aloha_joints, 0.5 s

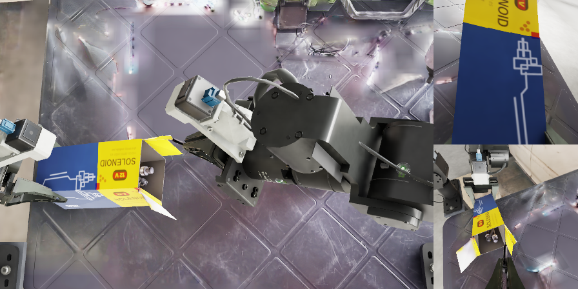R joints 71 85 56 -6 -1 7, 139 27 183, 24 78 -57, 92 -37 -12, 6. L joints -10 87 27 -41 62 87, 124 218 56, -24 -85 -47, -96 14 25, 56. Camera 1 -3 710, 25 1 -97, -1 -100 -1
[-0.169, 1.526, 0.476, -0.722, 1.074, 1.510, 0.60, 1.241, 1.488, 0.978, -0.102, -0.025, 0.123, 0.07]

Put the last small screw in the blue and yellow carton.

[-0.169, 1.526, 0.476, -0.722, 1.074, 1.510, 0.57, 1.207, 1.742, 1.017, 0.054, -0.293, -0.047, 0.00]
